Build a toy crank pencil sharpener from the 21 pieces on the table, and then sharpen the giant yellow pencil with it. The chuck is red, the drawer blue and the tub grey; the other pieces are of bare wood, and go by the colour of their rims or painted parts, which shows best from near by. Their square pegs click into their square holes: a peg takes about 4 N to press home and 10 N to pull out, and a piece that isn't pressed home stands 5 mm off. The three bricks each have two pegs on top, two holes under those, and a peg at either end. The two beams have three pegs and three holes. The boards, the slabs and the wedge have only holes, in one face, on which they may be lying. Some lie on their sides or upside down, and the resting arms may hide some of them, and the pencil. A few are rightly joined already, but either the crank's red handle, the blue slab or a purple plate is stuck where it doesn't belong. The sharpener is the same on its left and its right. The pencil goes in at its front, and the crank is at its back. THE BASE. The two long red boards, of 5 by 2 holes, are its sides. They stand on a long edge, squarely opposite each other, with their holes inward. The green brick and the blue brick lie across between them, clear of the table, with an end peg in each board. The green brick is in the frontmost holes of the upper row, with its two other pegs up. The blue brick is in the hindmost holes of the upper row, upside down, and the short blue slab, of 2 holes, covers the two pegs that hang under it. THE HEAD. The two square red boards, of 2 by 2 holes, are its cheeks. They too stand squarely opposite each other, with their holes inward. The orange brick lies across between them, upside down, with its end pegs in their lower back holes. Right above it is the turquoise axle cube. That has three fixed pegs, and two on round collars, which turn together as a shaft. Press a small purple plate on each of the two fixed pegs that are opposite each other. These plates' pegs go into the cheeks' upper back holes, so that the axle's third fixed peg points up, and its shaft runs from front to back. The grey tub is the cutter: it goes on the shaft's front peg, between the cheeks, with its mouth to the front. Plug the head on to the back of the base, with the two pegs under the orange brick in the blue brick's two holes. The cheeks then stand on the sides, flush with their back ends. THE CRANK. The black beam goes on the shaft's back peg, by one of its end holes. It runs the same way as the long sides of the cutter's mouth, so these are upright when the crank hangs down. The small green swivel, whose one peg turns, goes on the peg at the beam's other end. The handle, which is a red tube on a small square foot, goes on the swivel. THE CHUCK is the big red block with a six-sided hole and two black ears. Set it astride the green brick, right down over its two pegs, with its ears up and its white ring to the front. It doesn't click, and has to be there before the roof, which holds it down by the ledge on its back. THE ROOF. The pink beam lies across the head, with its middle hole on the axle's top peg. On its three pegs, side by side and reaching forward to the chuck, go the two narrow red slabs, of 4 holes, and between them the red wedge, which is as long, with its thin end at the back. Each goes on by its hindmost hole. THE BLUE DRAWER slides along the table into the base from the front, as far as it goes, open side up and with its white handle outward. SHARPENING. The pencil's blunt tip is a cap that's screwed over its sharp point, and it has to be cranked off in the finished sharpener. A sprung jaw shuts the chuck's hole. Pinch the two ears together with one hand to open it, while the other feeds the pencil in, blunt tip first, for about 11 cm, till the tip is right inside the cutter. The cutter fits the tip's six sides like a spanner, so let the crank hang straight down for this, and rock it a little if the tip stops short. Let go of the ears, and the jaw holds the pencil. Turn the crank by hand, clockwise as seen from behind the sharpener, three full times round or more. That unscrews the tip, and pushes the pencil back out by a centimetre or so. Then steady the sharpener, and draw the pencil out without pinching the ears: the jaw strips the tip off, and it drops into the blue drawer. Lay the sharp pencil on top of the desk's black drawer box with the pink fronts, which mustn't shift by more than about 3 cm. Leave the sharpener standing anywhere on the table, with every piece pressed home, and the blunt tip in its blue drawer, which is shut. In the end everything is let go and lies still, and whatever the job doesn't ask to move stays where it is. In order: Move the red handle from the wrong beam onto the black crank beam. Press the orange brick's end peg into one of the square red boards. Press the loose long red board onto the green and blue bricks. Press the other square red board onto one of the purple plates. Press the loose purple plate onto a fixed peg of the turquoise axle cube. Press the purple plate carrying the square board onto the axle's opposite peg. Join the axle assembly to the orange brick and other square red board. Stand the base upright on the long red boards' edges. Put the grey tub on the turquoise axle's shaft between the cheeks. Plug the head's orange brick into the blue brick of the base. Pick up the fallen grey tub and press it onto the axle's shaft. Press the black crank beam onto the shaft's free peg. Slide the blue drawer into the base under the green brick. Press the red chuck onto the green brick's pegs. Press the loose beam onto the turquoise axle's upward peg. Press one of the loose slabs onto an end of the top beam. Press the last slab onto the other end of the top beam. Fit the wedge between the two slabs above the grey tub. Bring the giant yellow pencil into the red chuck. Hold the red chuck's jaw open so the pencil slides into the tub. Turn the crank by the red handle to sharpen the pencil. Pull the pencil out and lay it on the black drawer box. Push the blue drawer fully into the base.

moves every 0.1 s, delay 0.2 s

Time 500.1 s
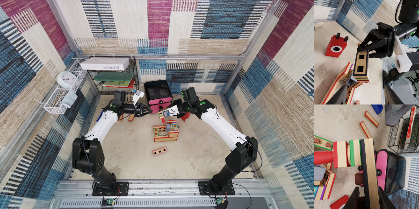C551 R519663370441568543472433569027 L495658366598520509520434427053

R487482505509496505490 L501506497497499502500
R489483505508498505490 L501505498497499502500
R489483505507498505490 L501505498497499502500
R489483505507498505490 L501505498497499502500
R489483505507498505490 L501505498497499502500
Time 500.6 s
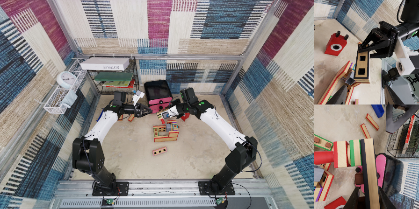C551 R518663369440568543468431565027 L495658366597520509520433429053

R489483505507499505490 L501505498497499502500
R489483505507499505490 L500504498
R489483505507499506490 L500503498
R489483505507499506490 L499502498
R489483505507499505490
R489483504506499505490
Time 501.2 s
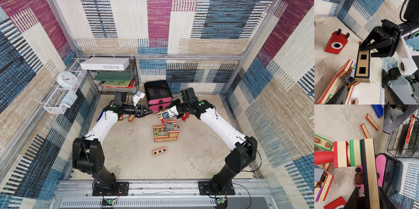C551 R518663369440568543468431564027 L496660366597522509522432430053

R490484504506499505490
R490484504506499505490
R490484504506499505490
R490484504506499505490
R490484504506499505490
R491485504506499505490
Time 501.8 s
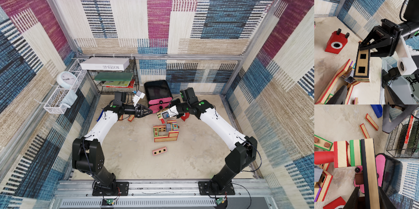C551 R517662370440567543468430564027 L495659365597522509522432430053

R493487503505499504490
R496490502503500503490
R497492501502500502490
R498493501
R498493501
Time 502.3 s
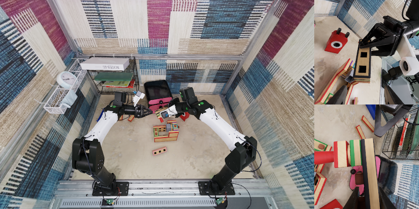C551 R515660370438564545469427561027 L495660365597523509522432431053

R499494501
R499495500
R499495500
R499495500
R499495500
R499495500
R499496500
R499495500
R499496500
R499496500
R499496500
R499496500
R499496500
R499496500 L507506502501503499500
R499497500 L513512503501506499500
R500498500 L521513504501506499500
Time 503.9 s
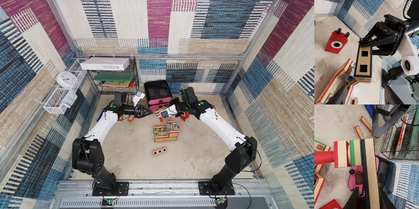C551 R515659371437563545469426560027 L495660365597523509522432430053

L526514505500505499500
L526508506501502498500
L523506507
L518507510
L514505511
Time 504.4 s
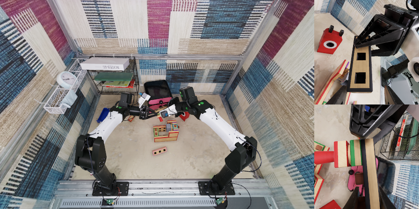C551 R515659371437563546470426560027 L503663364598522503517432428053

L509505510
L505507509
L503508508
L503508507
L503508507
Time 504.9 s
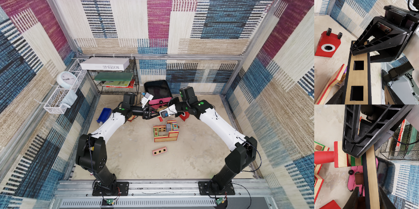C551 R515659371437563546470426560027 L507662364598521504517433427053

L503508507
L503508506
L503508506
L503508506
L503508506
L503508506
L502507505
L501504503
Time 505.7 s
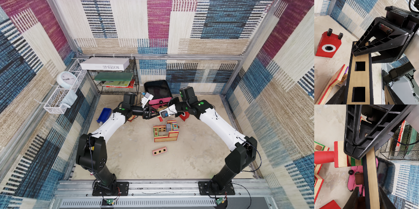C551 R515659371437563546470426560027 L507663365598521504517433428053

hold
hold
hold
L498495501500498501500
L496490502500496502500
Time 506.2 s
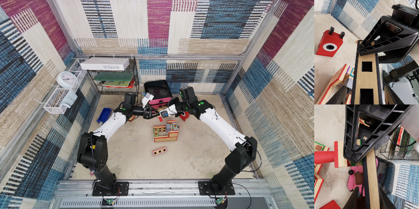C551 R515659371437562546470426560027 L508665366598521504518432429053

L496490501500496502500
L496489500500497502500
L497487499
L497486498
L498484498
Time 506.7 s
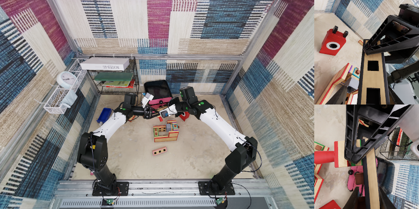C551 R515658371437562546470426560027 L507666367597524507522431431053

L498484498
L498484498503499499500
L498484499503499499500
L498484499503499499500
L498484498504500499500
L498484498504500499500
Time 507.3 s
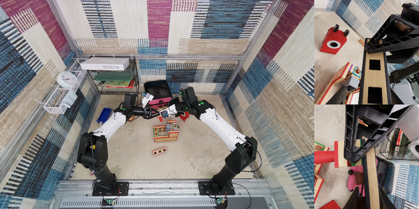C551 R515658371437562546470426560027 L507666367597524507523430432053

L498483498504500499500
L498484498504500499500
L498484498504500499460
L498484498504500499460
L497486501504498500464
R498497499 L496487503504498500470
